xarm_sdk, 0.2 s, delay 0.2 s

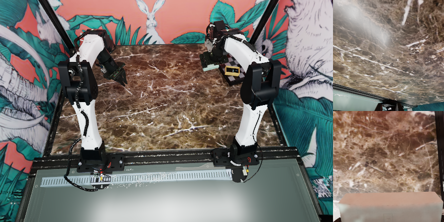R 445 -230 147, 32 -1 -95, 19 -98 7, 79. L 356 202 127, -28 -40 -87, 80 -60 3, 16. Camera -182 27 844, 47 -3 -88, -5 -100 1
right.set_servo_cartesian([445.2, -230.3, 146.6, 175.6, -18.4, 12.1])
right.set_gripper_position(702)
left.set_servo_cartesian([356.5, 202.2, 127.1, 178.3, 29.2, 52.0])
left.set_gripper_position(138)

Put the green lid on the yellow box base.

right.set_servo_cartesian([463.6, -289.7, 134.5, 174.0, -18.8, 2.4])
right.set_gripper_position(680)
left.set_servo_cartesian([356.2, 202.2, 127.2, 178.4, 29.3, 51.9])
left.set_gripper_position(142)
